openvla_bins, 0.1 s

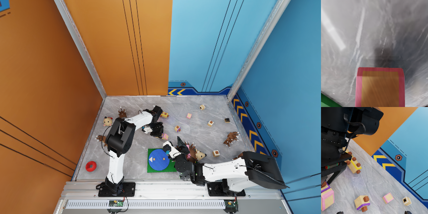R 80 191 740, -19 -69 70, 73 -58 -37, 56. L 4 201 934, 36 65 67, 26 -76 60, 31. Camera 884, -1 -65 -76

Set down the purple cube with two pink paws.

128 128 128 128 128 128 148 128 128 128 128 129 128 0
